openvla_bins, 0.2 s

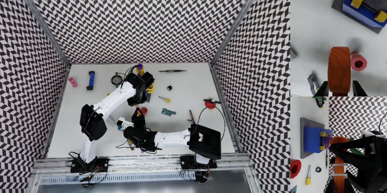R -38 79 843, -7 -77 63, -7 -63 -77, 14. L -54 37 884, -8 39 92, 95 -24 19, 35. Camera 943, 2 -49 -87

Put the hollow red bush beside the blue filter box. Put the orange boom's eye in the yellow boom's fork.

128 128 128 128 128 128 0 128 128 128 128 128 128 97
